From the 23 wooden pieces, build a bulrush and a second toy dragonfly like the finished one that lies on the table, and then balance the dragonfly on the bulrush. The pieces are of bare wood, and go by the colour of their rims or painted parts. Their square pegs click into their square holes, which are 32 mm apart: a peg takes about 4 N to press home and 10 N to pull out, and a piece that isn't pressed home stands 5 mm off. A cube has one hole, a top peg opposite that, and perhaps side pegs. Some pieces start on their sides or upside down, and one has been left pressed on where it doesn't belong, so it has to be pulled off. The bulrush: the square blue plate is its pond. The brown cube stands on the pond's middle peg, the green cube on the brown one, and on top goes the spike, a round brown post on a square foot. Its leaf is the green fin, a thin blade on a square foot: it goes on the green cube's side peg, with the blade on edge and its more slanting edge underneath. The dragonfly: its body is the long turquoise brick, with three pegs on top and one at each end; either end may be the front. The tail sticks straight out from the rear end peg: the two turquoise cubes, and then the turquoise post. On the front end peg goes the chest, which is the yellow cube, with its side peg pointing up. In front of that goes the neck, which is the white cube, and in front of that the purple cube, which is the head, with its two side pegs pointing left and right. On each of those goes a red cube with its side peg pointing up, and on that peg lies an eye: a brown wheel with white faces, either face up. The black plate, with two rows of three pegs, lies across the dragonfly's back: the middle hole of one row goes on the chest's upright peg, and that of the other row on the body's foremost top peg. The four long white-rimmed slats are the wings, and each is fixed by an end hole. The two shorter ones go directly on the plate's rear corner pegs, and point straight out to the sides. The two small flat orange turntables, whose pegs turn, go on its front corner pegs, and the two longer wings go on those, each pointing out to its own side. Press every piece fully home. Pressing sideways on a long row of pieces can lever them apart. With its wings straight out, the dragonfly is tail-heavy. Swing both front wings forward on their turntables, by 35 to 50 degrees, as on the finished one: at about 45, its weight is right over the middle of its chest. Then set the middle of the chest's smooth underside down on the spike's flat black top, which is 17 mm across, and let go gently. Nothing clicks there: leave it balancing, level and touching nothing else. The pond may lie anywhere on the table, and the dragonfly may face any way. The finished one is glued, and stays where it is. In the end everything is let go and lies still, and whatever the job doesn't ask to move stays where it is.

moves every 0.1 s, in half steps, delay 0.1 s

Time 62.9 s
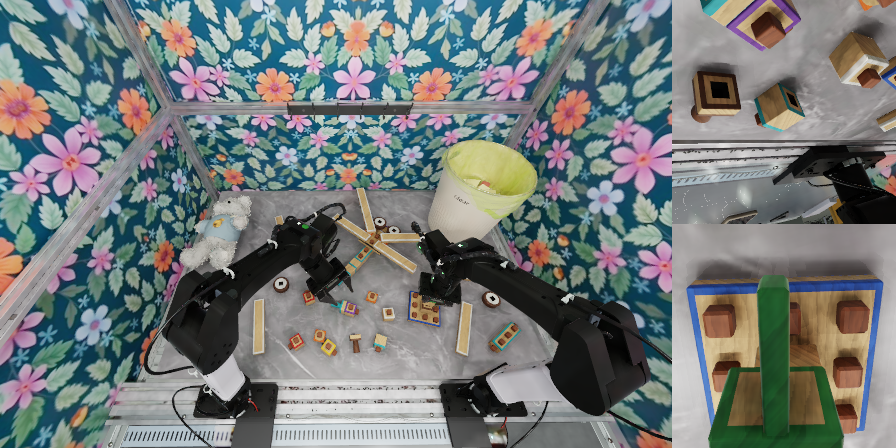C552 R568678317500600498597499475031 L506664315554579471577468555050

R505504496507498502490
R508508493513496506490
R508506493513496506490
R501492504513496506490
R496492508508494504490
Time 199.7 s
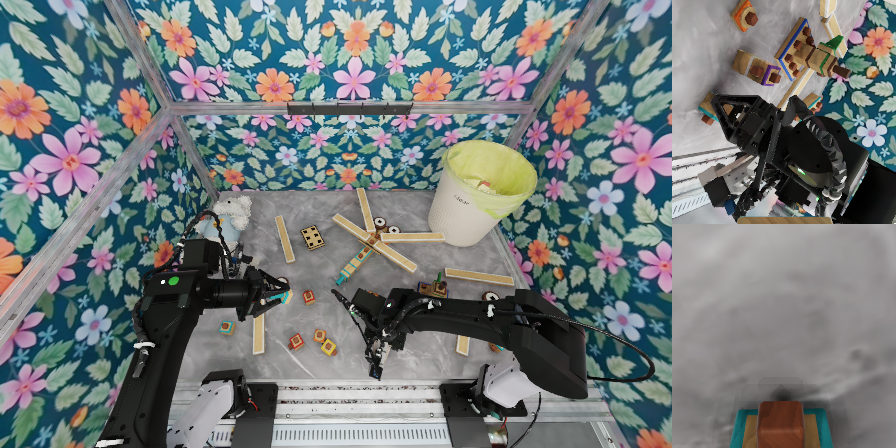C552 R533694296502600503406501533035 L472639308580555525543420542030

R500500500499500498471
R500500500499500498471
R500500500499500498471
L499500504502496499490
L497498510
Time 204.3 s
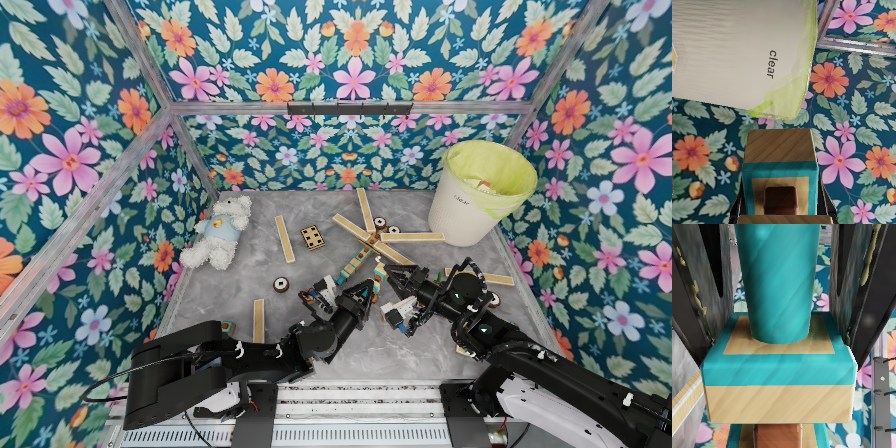C552 R531643325423515561484401505031 L523644316562494578486401503030

hold
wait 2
R500500494504510501490
R500498487511518502490
R500496489511518502490
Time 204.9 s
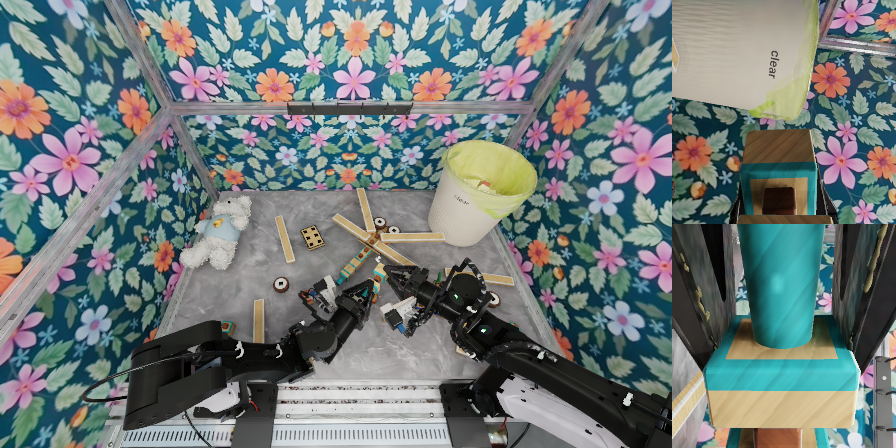C552 R531644325423516562484401506030 L523644316562494578486401504030

R510484503512516504490
R507480508508510504490 L499496503
R506482504508506504490 L499496503
R503482503508502504490
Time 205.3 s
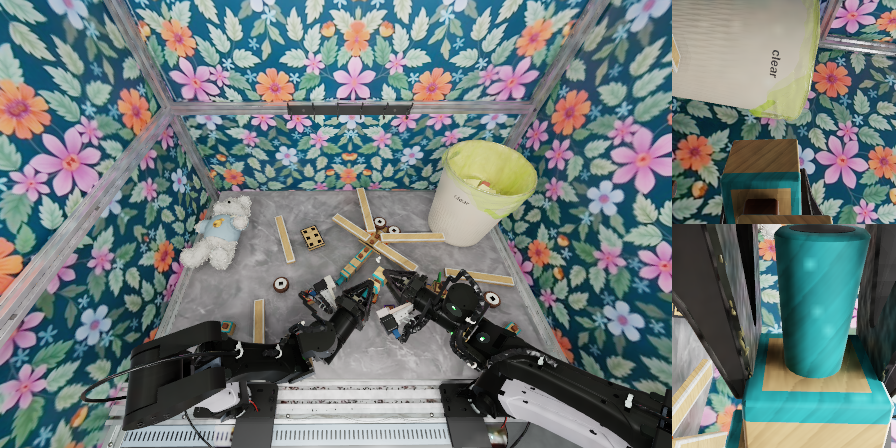C552 R531645323427516567483402505030 L523644316562495578487401504030

R501482502506502504490
R500484500506500504490
R500488500
R500492500
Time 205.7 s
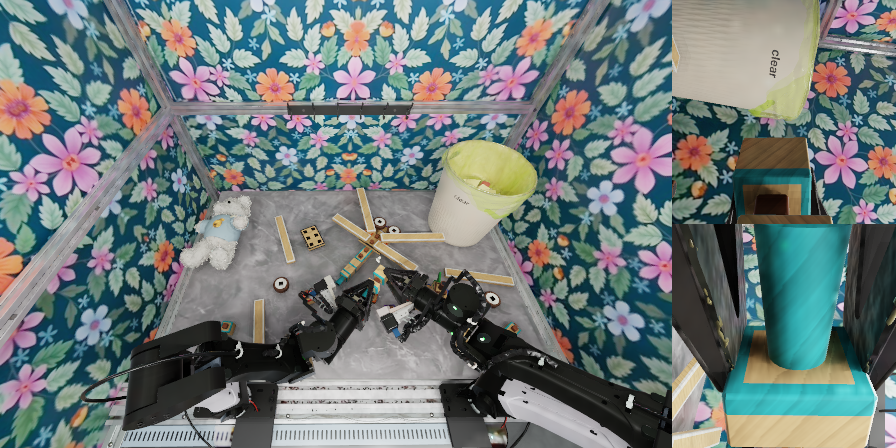C552 R531644323428514568484401503030 L523644316562495578486401504030

hold
hold
hold
hold
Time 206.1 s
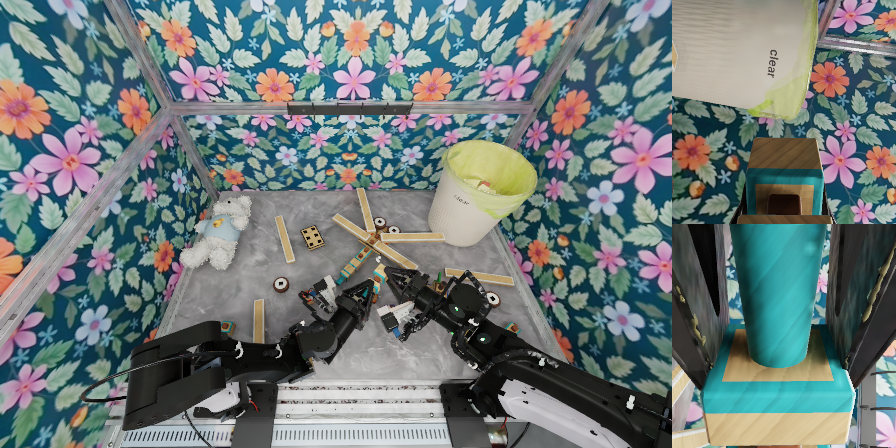C552 R531643323428512568486401501031 L523644316562494578486401504030

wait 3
R499500498
R501498496
R501498496
hold
R499504498
R499506498
R499506498
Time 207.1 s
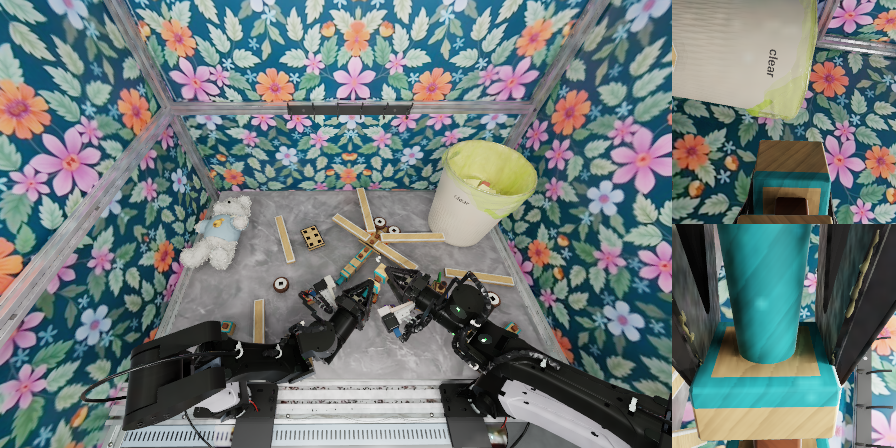C552 R531642323428511568486401501031 L523644316562494578486401504030

R499506498
hold
hold
hold
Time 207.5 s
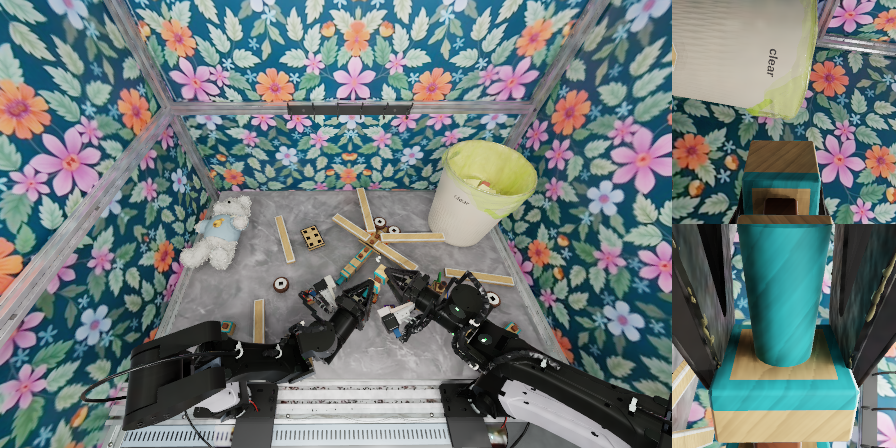C552 R531643323428512568485401502031 L523644316562494578486401504030

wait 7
R501496502
R501496502499502503490
R503496503
R503496503
R503496503
R503498503
R504498505
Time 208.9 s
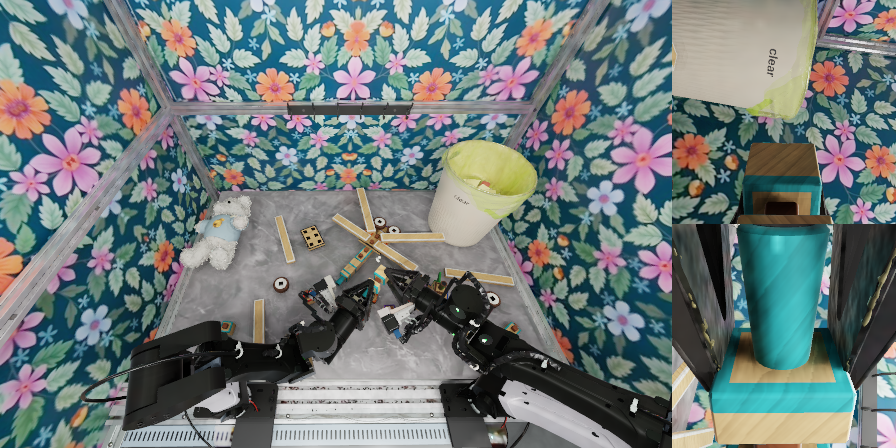C552 R531643323427512568485401502031 L523644316562494578486401504030

R501498504
hold
hold
hold
R494498496500498500490
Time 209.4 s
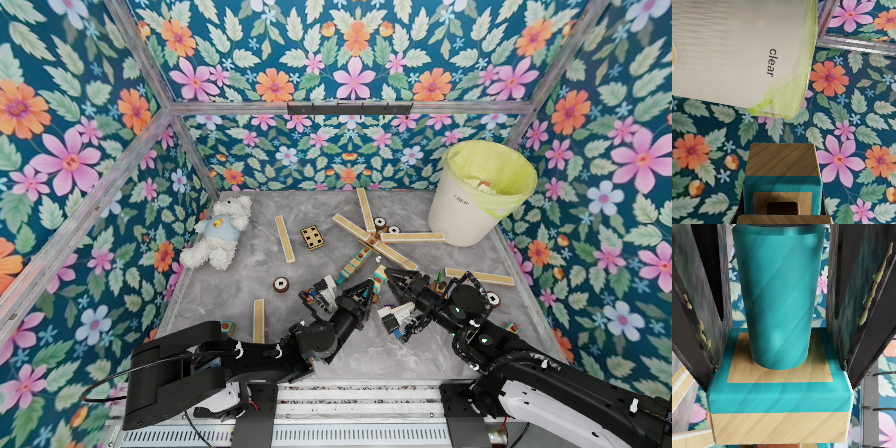C552 R531643323427512568486401503031 L523644316562494578486401504030

R488498489500494500490
R487498488500494500490
R485498486500492500490
R487498488500494500490
R488496491
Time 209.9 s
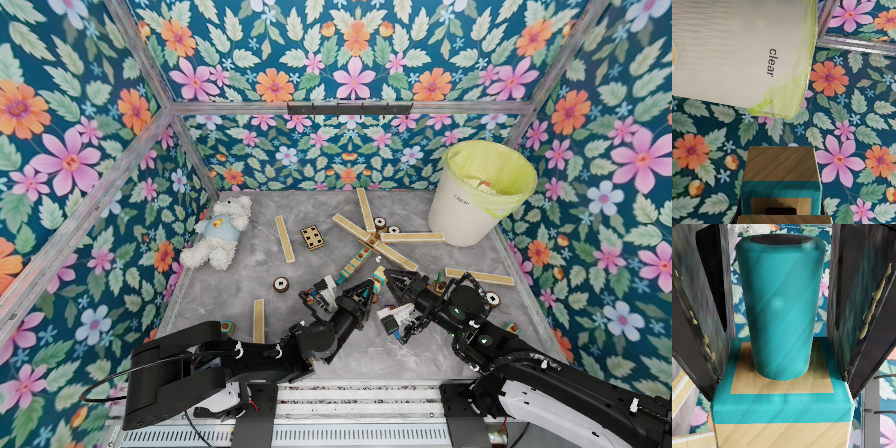C552 R531643322427512567486401503031 L523644316562494578486401504030

R488496491
R490496491
R491498493
R494498494
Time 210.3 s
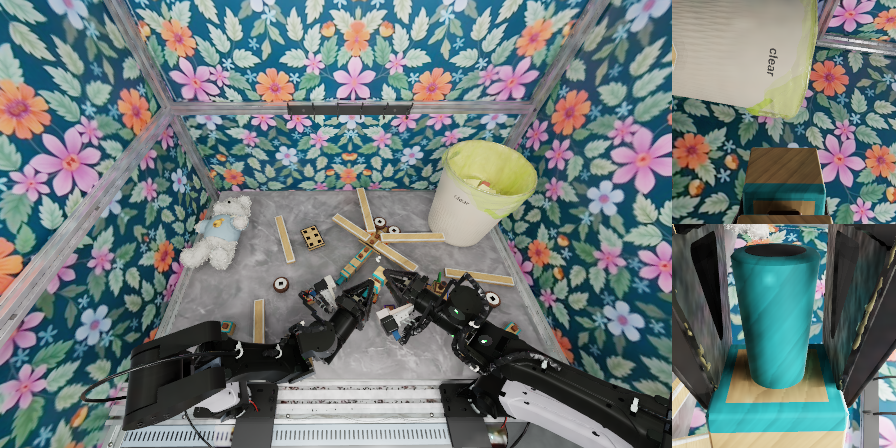C552 R530643322427512567486401503031 L523644316562494578486401504030

R494498494
R494498496
R497498497
hold
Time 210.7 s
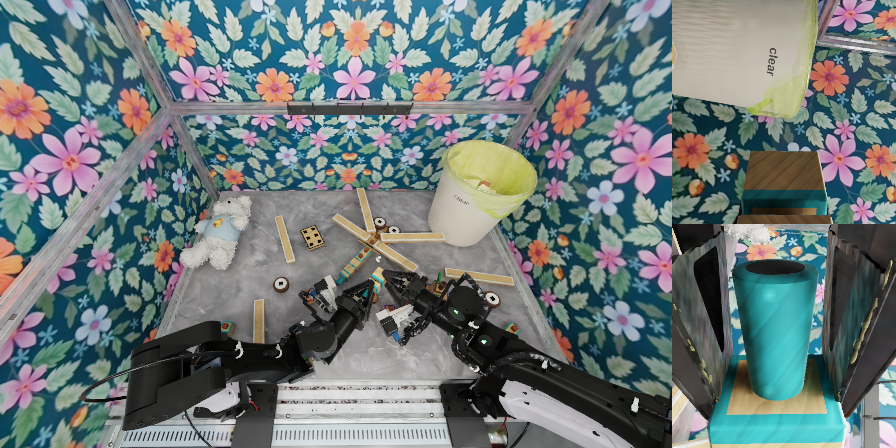C552 R530643321426513566486401503031 L523644316562494578486401504030

hold
L519496506502514499490
L538490512504530499490
L536480542508530497490
R495502493 L528472569509524495490
R489506487500490500490 L517484555509512495490
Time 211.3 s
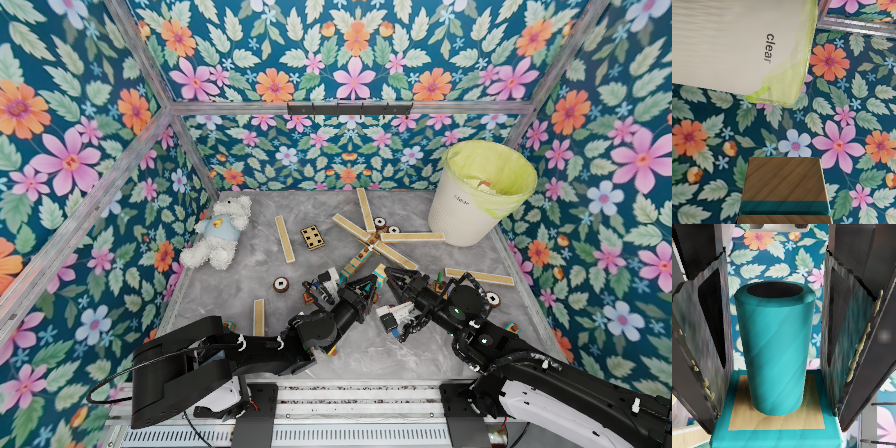C552 R532642324430512571486401503031 L526643320569493572486401503030

R477508476500482500490 L506498540506498494490
R467510465498474501490 L498506524501486497490
R463510462496472501490 L498514518497482503490
R461510461496470501490 L499508515492484507490
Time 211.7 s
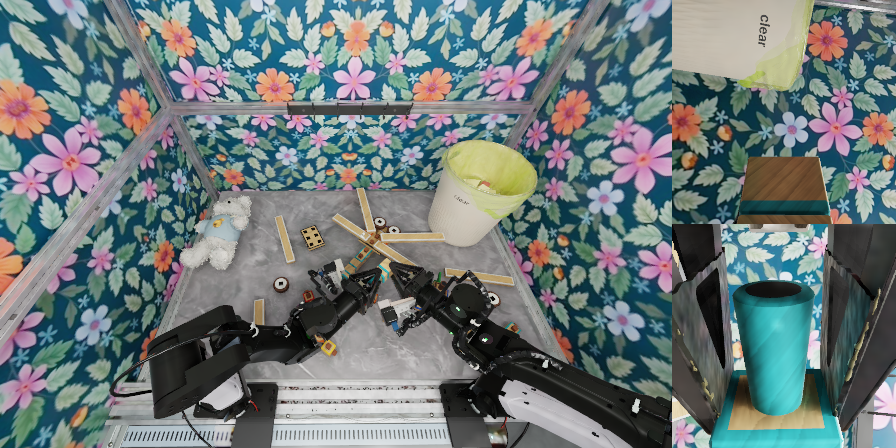C552 R535641326435511576485401502031 L528643323573490567484401502030

R461510461496470501490 L502502512489490510490
R461508461495470504490 L498494518490496508490
R463508460496470501490 L495486523493498505490
R463510460497472499490 L489492529497490499490
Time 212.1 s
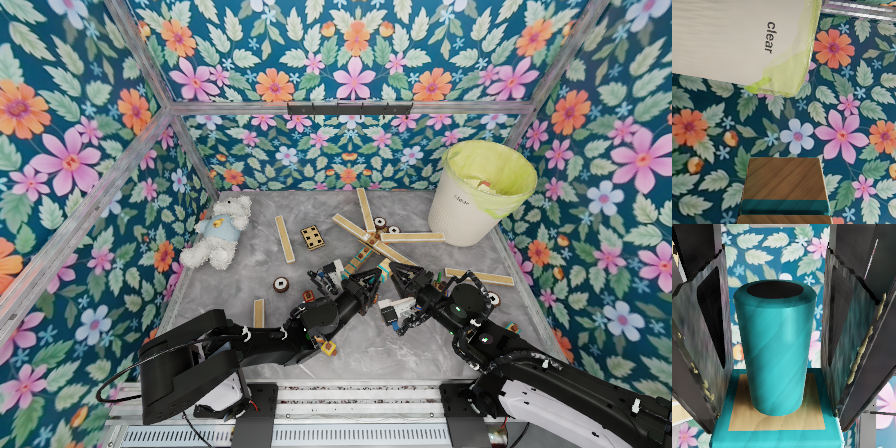C552 R535641326435511575487401503031 L528642323572494569487401504030

R463512462499472498490 L482498534502480495490
R463512462499470498490 L474506492501472496490
R463512460499470496490 L468516450497468497490
R463512462499472498490 L459516451496470499490
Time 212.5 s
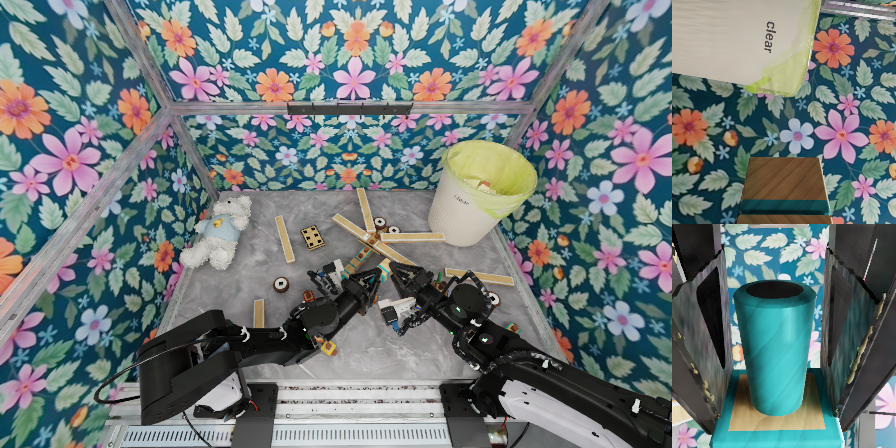C552 R534641325433511574487401503031 L527642322570493571486401504030

R476508473500482500490 L466512463498482501490
R492504490502494499490 L483508483498492501490
L490508491
R503504503 L492508494
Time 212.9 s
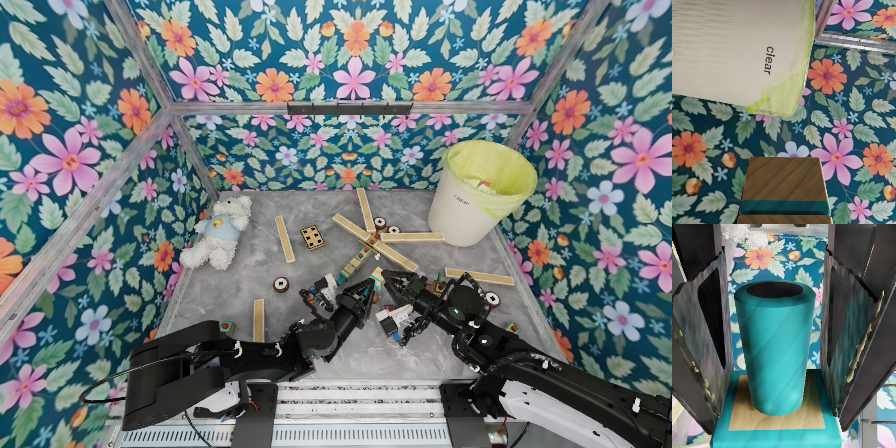C552 R529642321425512565486401503031 L524643316563493577485401504030

R503504503 L492508496
R504504505 L494506496
R504504505 L494506496
R504502505 L494506496
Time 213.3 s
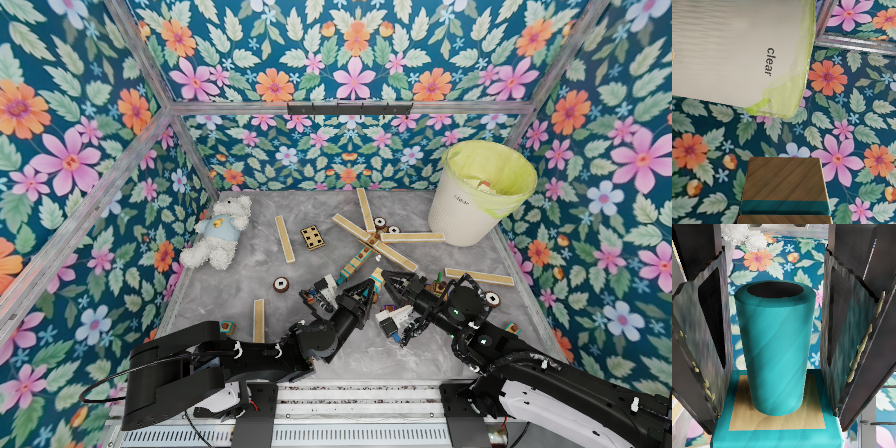C552 R529642320425512565486401502031 L523643316562494578486401503030

R506502504 L495504498
R506500506 L497504499
R506500506
R506500506
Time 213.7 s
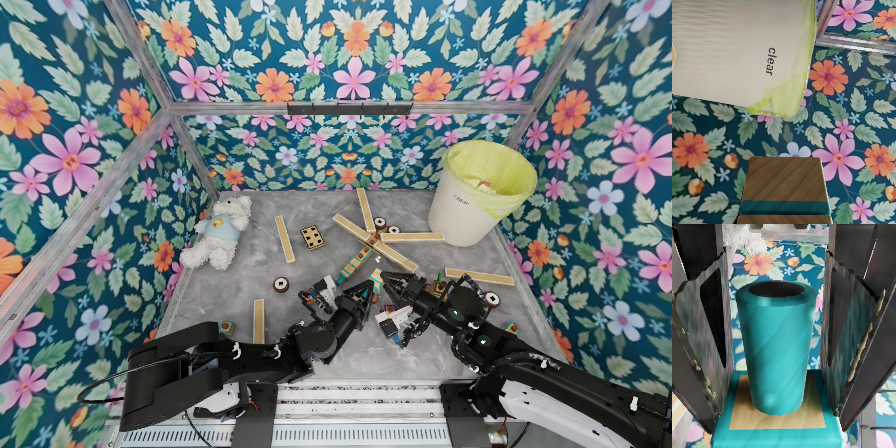C552 R528643320424512564486401502031 L523644316562494578486401504030

R506500506
R506500506
R506500506
R506500506
R506500504
R506500504
R503500503
R503500503
R503500503
R503500503
R503500503
R503500503
R503500503
R503500503
R503500503
R503500503500502500528
R503500503500502500528
R503500503500502500525
R490502491499492503500
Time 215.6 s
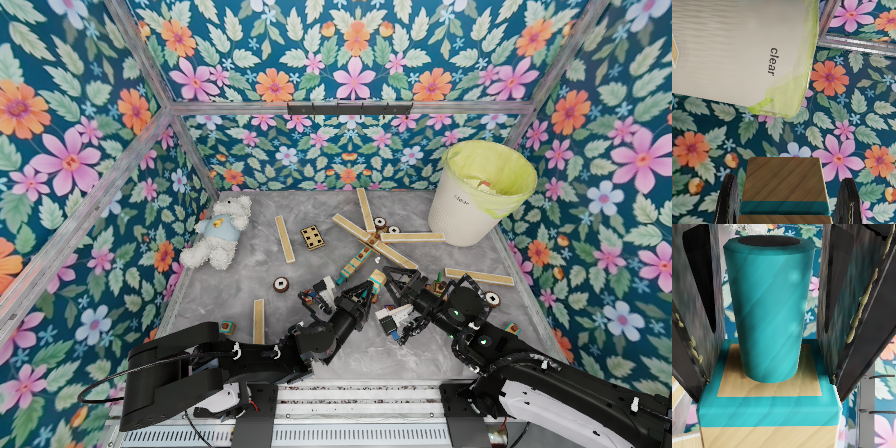C552 R531642322428512569485401501057 L523644315562494578485401505030

R484504484496486501500
R484504484496486501500
R487506486496488501500
R490510489496490499500
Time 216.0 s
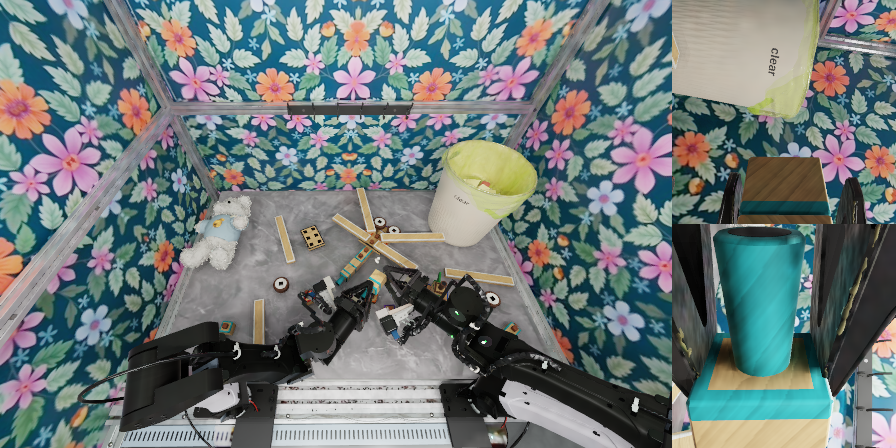C552 R530642321427511568486401501057 L523644315562494578485401505030

R493516492493494498500
R510528482485496495500 L504502501501502504490
R526538472480498492500 L506506498502504506490
R552534467458508502500 L489524493496510514490
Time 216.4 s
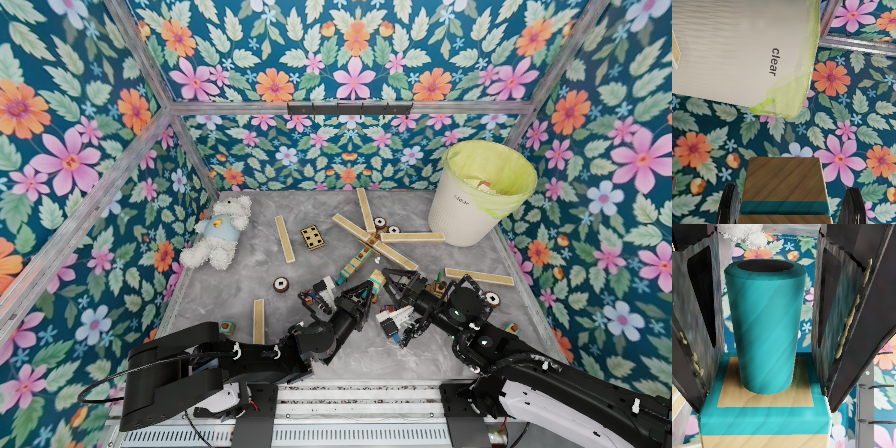C552 R530643320425512565485401502057 L523645315562495578486401505030

R570526471439518513500 L473540488493514523490
R585514506409542532500 L447556476487524534490
R592500540387560546500 L430566469481530543490
R601498560379578555500 L427572473476540553490
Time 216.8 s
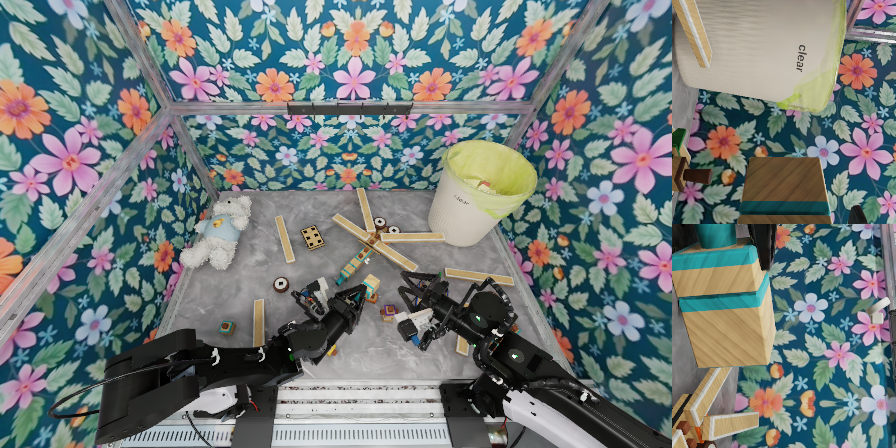C552 R541640318432520570498403526057 L517648314566503575496400508030

R613516558378588557500 L435582476471548561490
R624544539383594558500 L432590488467552571490
R633554523389602558500 L430586488464556574490
R641558504397608557500 L420562483466556571490
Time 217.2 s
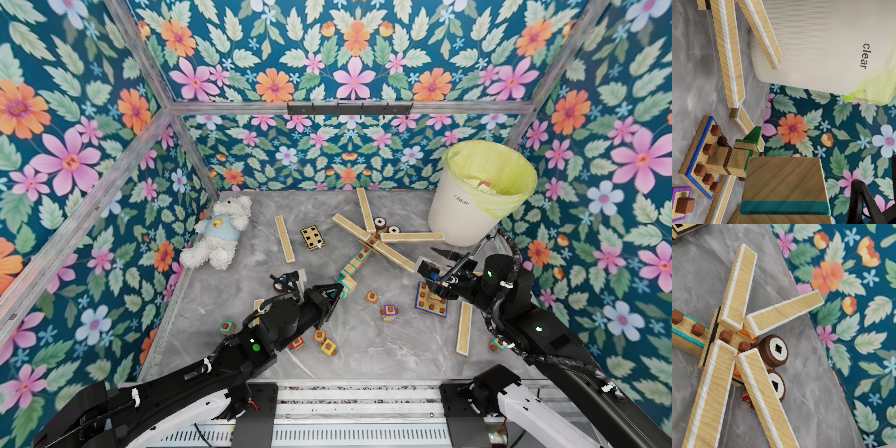C552 R560638331458544579544433560057 L502654318571528565522404517030

R644558488405614556500 L412548472468556566490
R649560467413618554500 L401542460468558566490
R647562449416622551500 L394544457468558566490
R642564427422624549500 L386540457469560568490
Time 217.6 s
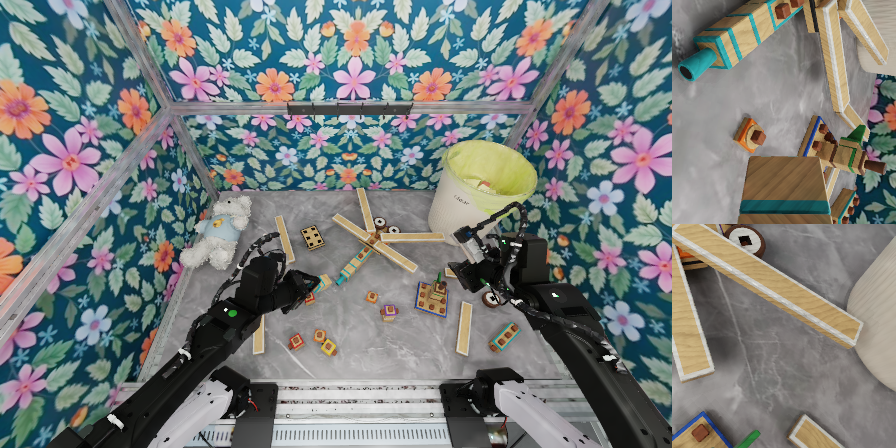C552 R584645333488571569588476540057 L485657323564559549556420523030

R634564411425626545500 L379530456468564566490
R622562389430628543500 L361524460469562568490
R614560378434628540500 L344524461467560571490
R598566368439622536500 L334528448469556570490
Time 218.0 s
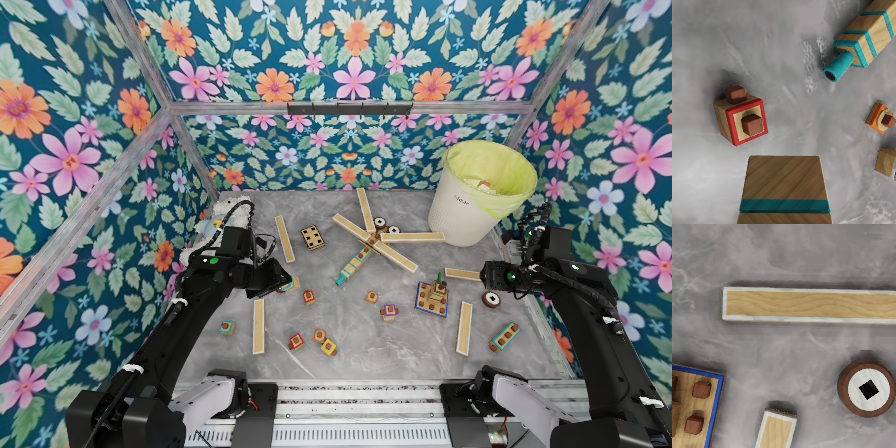C552 R608656324506591541598503479057 L463660325546584527584448517030

R587568366442614535500 L330528439469552570490
R556576376449592530500 L337528421469546564490
R530586386455572528500 L345524414471540557490
R497584412466544523500 L372526411475528545490
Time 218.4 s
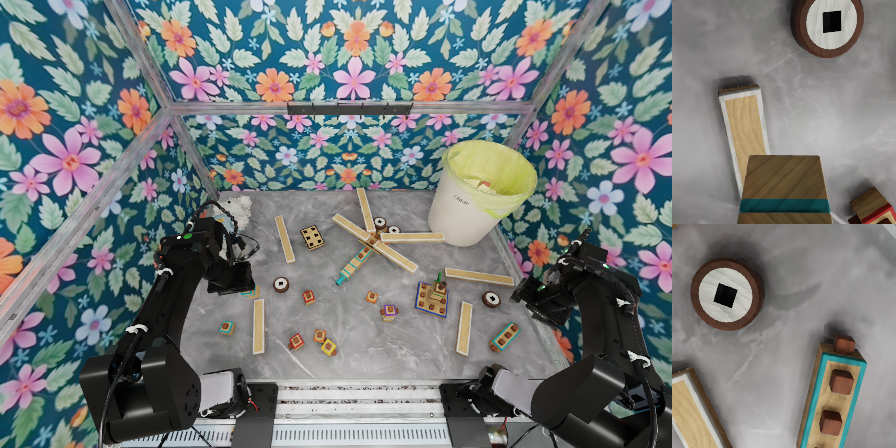C552 R625666307506599514569506428057 L437664320519598511598481504030

R485572439476524515500 L395530412478520535490
R486548465484510508500 L437540422482514521490
R490532476489506504500 L464542440488510513490
R493518481491504503500 L485536463491508505490
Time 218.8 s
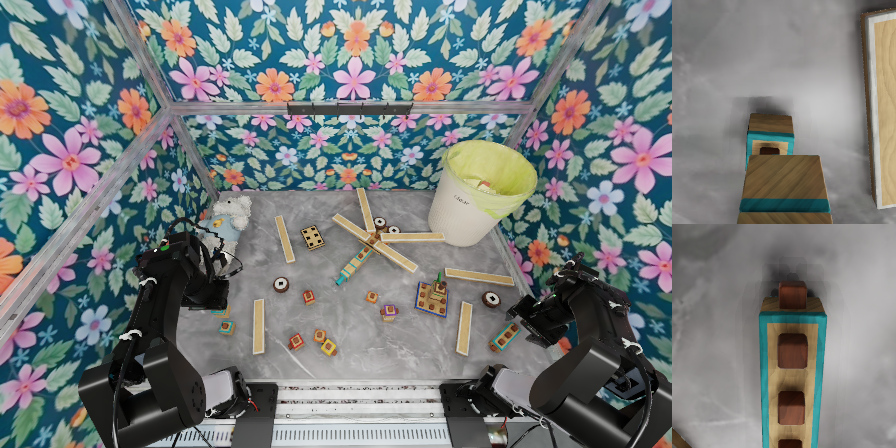C552 R623677299500600504558503419057 L421670309503600500600497498030

R493510481491502503500 L496528476492504503490
R492504482489502504500 L499514485
R491504480489502504500 L502508487
R491504480489502504500 L504506486
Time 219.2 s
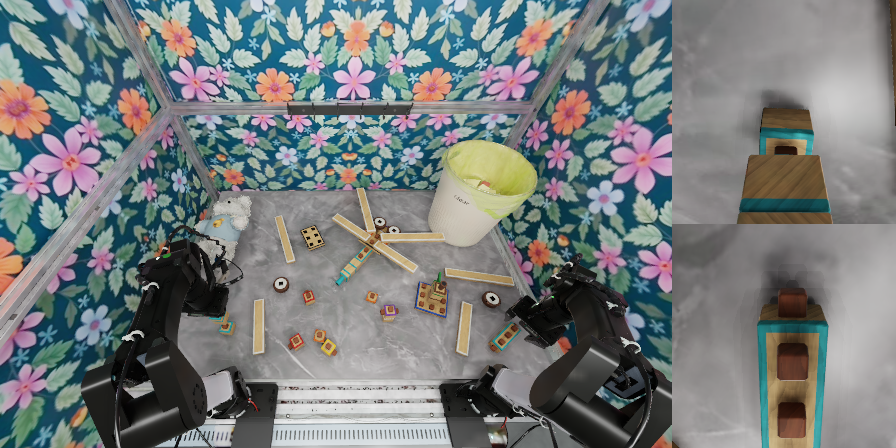C552 R624679299500600504558503418057 L419673307500600499600500495030

R491504480489502504500 L505504485
R491504480489502504500 L505502485
R492502484491500505500 L504500488
R492502488495500504500 L503500490
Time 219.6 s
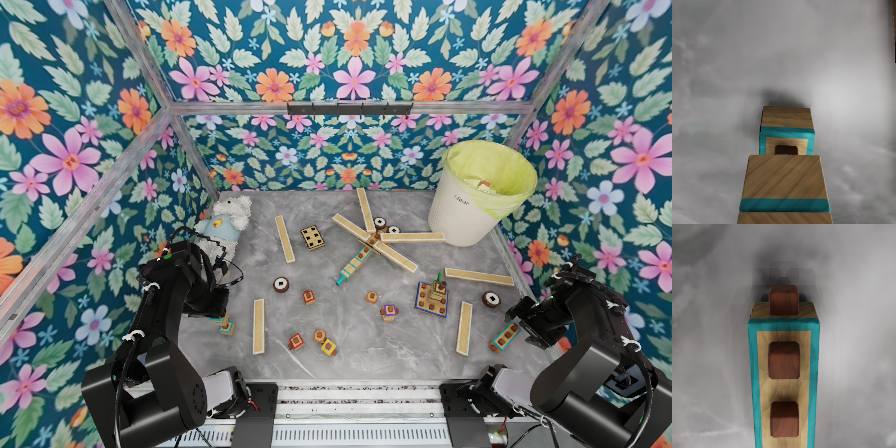C552 R624679298500600502557501418057 L419674307500600498600499495030

R494500494 L504500492
L501498496
hold
hold
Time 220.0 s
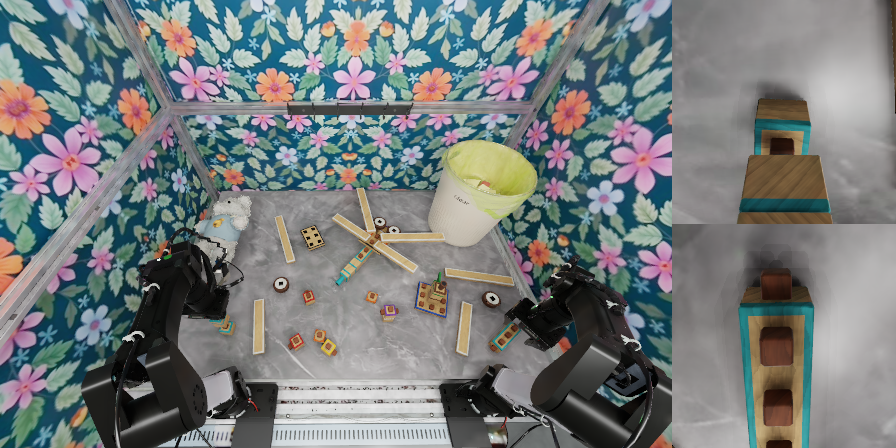C552 R623679297499600500557500418057 L420674306501600497600499495030

hold
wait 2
R503518509504500501500 L498504505507504502490
R505536520509500501500 L495510510512508504490
R502556518507500502500 L496516508513510506490
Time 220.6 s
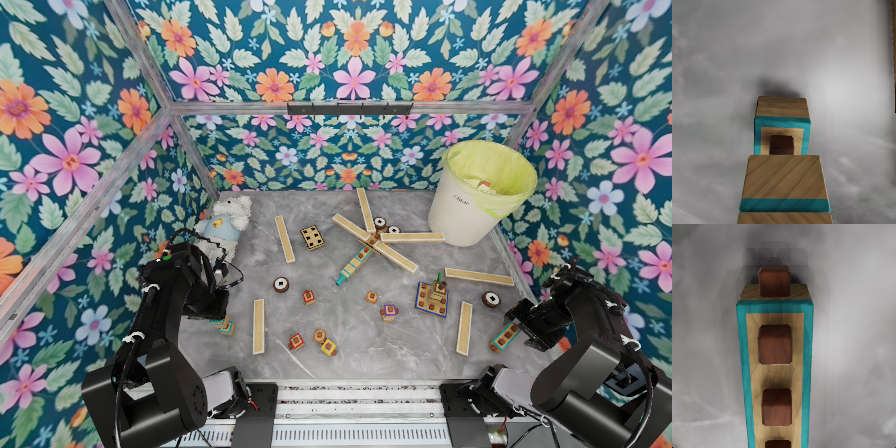C552 R622680296498600499557500418057 L420674305501600497600499495030

R502568516507500502500 L498518505513510506490
R502560516506498500500 L498516505510508505490
R504548518506500500500 L498512507508508506490
R507532519506500498500 L497506510506506504490
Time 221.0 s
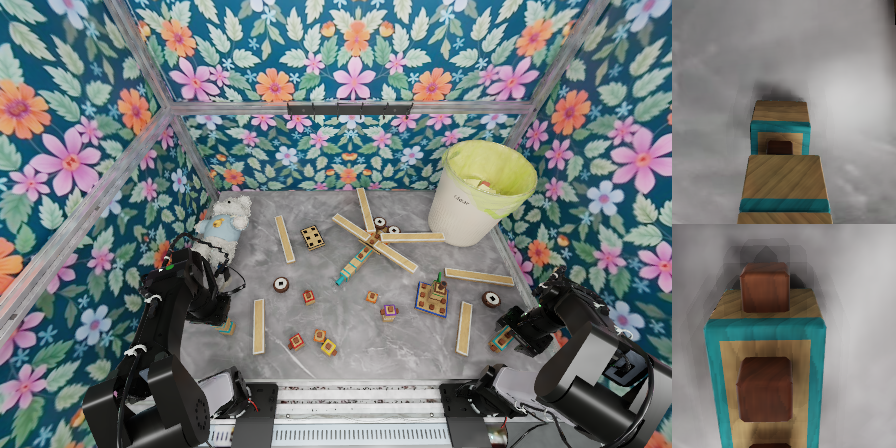C552 R621690295496600498557500418057 L420677304499600501600501492030

R505528515 L498504511505504502490
R504520511 L497502510
R505516507501500497500 L499502509
R505510509 L499502509
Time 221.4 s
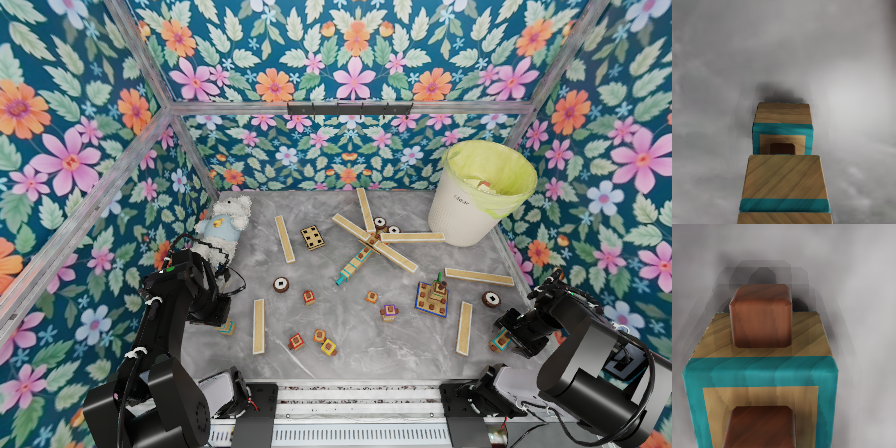C552 R621694295497600498557501418057 L420677304498600502600502491030

R503506509 L498502507
R503504508 L499502504
R501504508
R500504506
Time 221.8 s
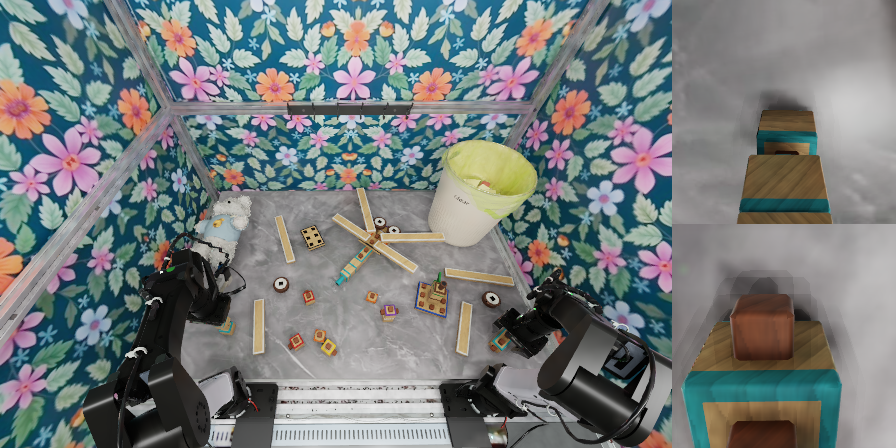C552 R622695296497600499557501418057 L420677305498600503599503490030

R500504506
R502504506
R501502504
hold
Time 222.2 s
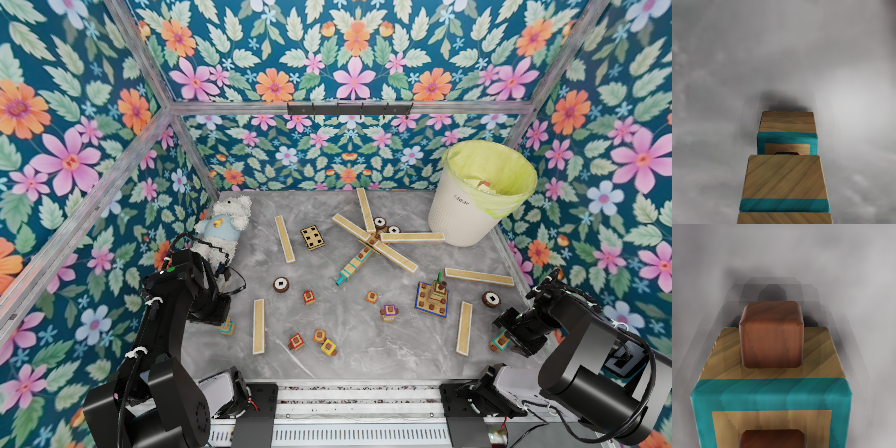C552 R622695296497600499557501418057 L420677305498600504599503490030

hold
hold
R500498500500500500460 L500502500498500501490
R500500500500500500460 L501502502496500501490
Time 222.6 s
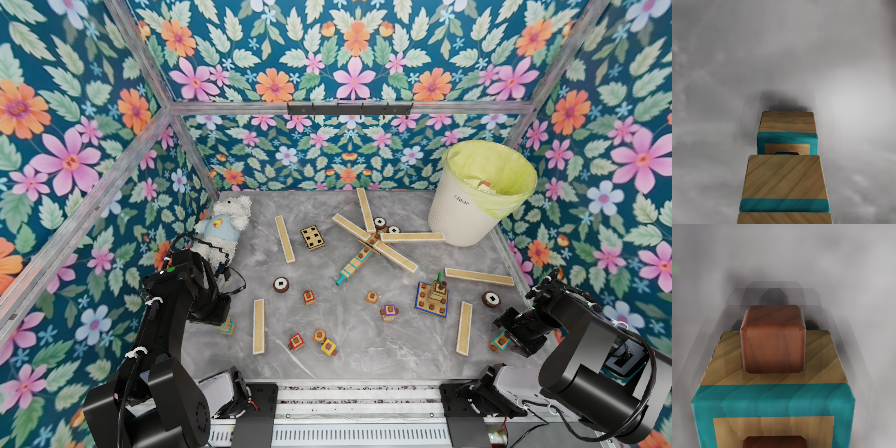C552 R622695297497600499557501418049 L420677305498600504599503490030

R500498500500500500461
R500498500500500500471
R500500500500500500471
R500498500500500500471
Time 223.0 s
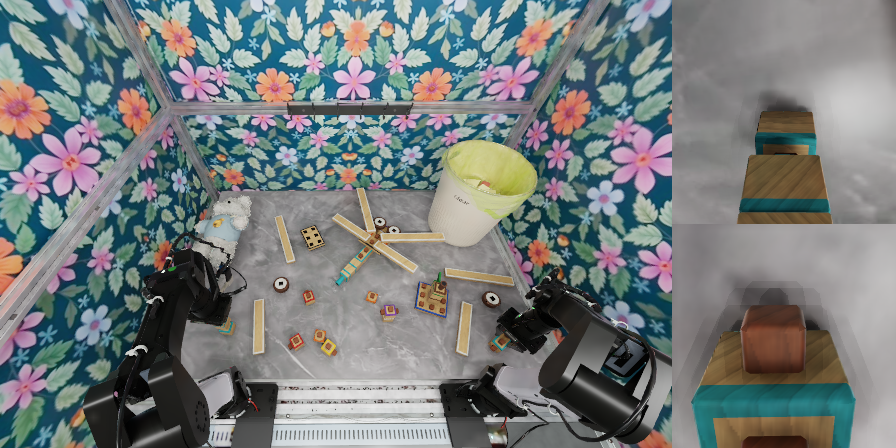C552 R622695297497600499557501418031 L420678305497600503599503489030

hold
L499498504
L499498504
L499498504
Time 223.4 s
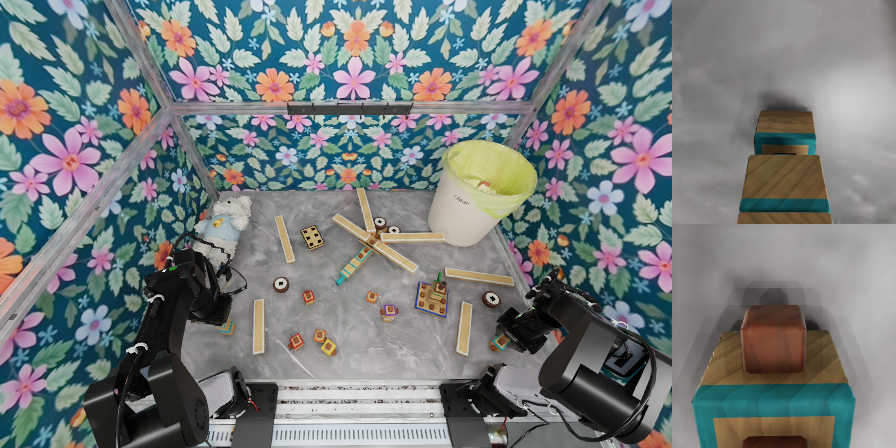C552 R622695297497600499557501418031 L420678305497600502599503490030

L499496504
L499496504
L499498503
hold
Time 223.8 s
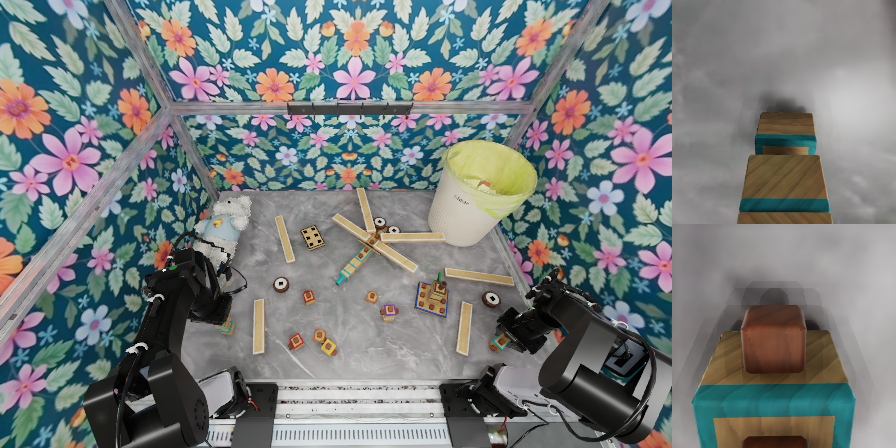C552 R622695297497600499557501418031 L420678305497600502599503490030

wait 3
L499502496
L501502496
L501502496
L501502496
L501502496
L501502497
L501502497
L501502497
L501502496
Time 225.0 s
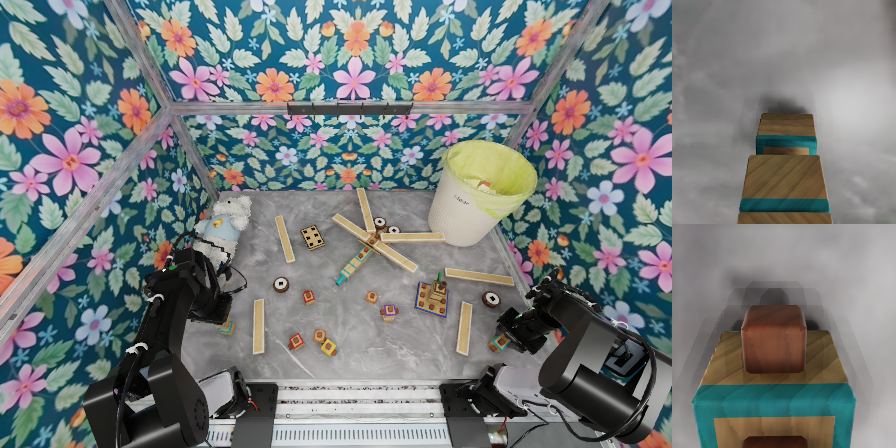C552 R622695296497600499557501418031 L420678305497600502599503490030

L501502497
L501502497
hold
hold
R503500503
hold
hold
L500500500
L497500499501500502490
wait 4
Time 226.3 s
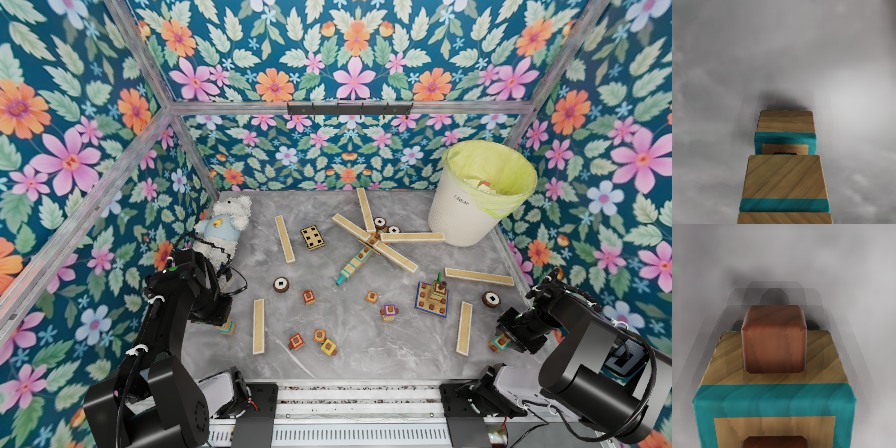C552 R622695296497600499557501418031 L420678305497600502599503490030

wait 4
L501508497495498498490
L501518496490498497490
L502520493490498495490
L502520493490498495490
